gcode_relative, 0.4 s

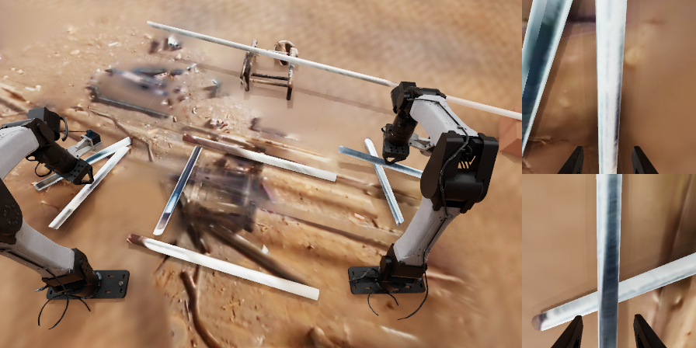R 354 -459 75, -4 -12 -99, -97 26 1, 46. L 295 461 58, 6 -5 -100, -50 -87 1, 41. Camera -125 -35 864, 47 -3 -88, -2 -100 2

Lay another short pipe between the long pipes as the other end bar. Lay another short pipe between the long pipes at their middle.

T1 G91 G1 X-0.8 Y-0.5 Z-18.2 A-0.1 B0.3 C-0.4 S45.7
T2 G91 G1 X-2.0 Y-0.4 Z-19.0 A0.0 B0.2 C0.0 S41.6
